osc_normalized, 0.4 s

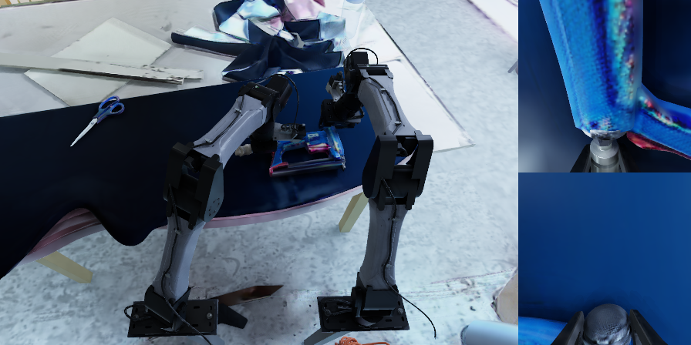R 495 -195 127, 27 23 -94, 10 -97 -20, 44. L 432 3 113, 25 0 -97, -97 -8 -25, 23. Camera -118 22 831, 54 -1 -84, -2 -100 0

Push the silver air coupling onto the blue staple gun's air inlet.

[0.005, -0.009, 0.000, -0.008, -0.005, 0.004, 0.40, -0.005, -0.004, 0.002, -0.029, -0.029, 0.007, 0.86]
